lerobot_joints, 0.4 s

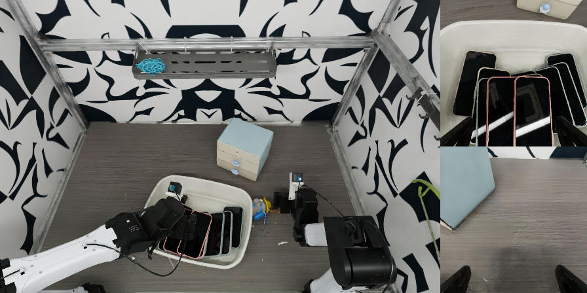R joints 1 92 20 40 0 0, 371 -299 50, 85 1 -53, 1 -100 0, 91. L joints -54 73 50 -32 -17 -33, 235 76 143, 56 -26 -79, -28 -95 11, 91. Camera -95 -42 910, 62 -1 -78, -1 -100 0
{"right_j1.pos": 0.8, "right_j2.pos": 91.7, "right_j3.pos": 20.5, "right_j4.pos": 40.2, "right_j5.pos": 0.2, "right_j6.pos": 0.2, "right_grip.pos": 100, "left_j1.pos": -54.2, "left_j2.pos": 72.5, "left_j3.pos": 49.7, "left_j4.pos": -32.2, "left_j5.pos": -17.4, "left_j6.pos": -33.0, "left_grip.pos": 100}

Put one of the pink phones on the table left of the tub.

{"right_j1.pos": 0.8, "right_j2.pos": 91.7, "right_j3.pos": 20.5, "right_j4.pos": 40.2, "right_j5.pos": 0.2, "right_j6.pos": 0.2, "right_grip.pos": 100, "left_j1.pos": -61.2, "left_j2.pos": 79.9, "left_j3.pos": 58.1, "left_j4.pos": -39.8, "left_j5.pos": -18.0, "left_j6.pos": -40.2, "left_grip.pos": 100}
